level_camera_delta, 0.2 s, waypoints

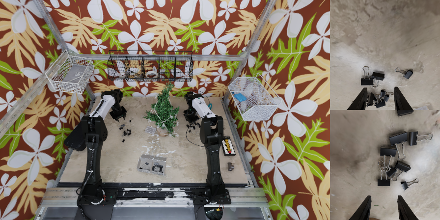R 178 834 572, 0 100 -1, 44 0 -90, 38. L -317 832 593, 1 100 -1, 81 0 59, 35. Camera 891, 0 77 64, 100 0 0

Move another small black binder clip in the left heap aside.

R500499500500500500501 L500502499499500500500
